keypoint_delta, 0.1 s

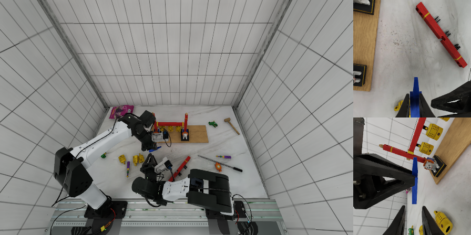R -145 658 271, -14 12 98, 34 94 -7, 23. L -125 644 316, 34 94 -5, 16 -11 -98, 15. Camera 794, -1 77 64, 100 1 0

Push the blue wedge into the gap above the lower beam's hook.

R494502508500504500497496501 L500500500498502515502498485
